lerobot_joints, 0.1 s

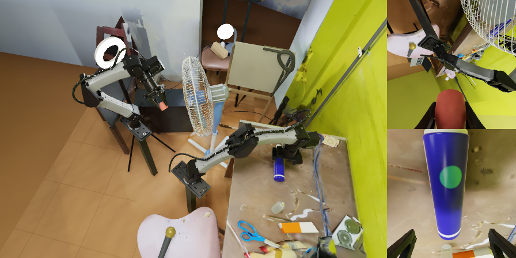R joints -37 134 125 -79 6 -70, 362 -522 92, -4 -11 -99, 55 -83 7, 91. L joints -25 54 66 -80 48 -84, 98 49 273, -8 -78 -62, 78 -43 45, 34. Camera -278 -524 1127, 38 37 -85, 70 -71 0
{"right_j1.pos": -36.8, "right_j2.pos": 134.3, "right_j3.pos": 125.3, "right_j4.pos": -79.1, "right_j5.pos": 6.4, "right_j6.pos": -70.0, "right_grip.pos": 97, "left_j1.pos": -24.6, "left_j2.pos": 54.5, "left_j3.pos": 66.1, "left_j4.pos": -79.5, "left_j5.pos": 47.9, "left_j6.pos": -84.1, "left_grip.pos": 37}

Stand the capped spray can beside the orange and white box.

{"right_j1.pos": -36.8, "right_j2.pos": 132.2, "right_j3.pos": 117.2, "right_j4.pos": -72.5, "right_j5.pos": 6.6, "right_j6.pos": -69.8, "right_grip.pos": 98, "left_j1.pos": -24.6, "left_j2.pos": 54.5, "left_j3.pos": 66.1, "left_j4.pos": -79.5, "left_j5.pos": 47.9, "left_j6.pos": -84.1, "left_grip.pos": 0}
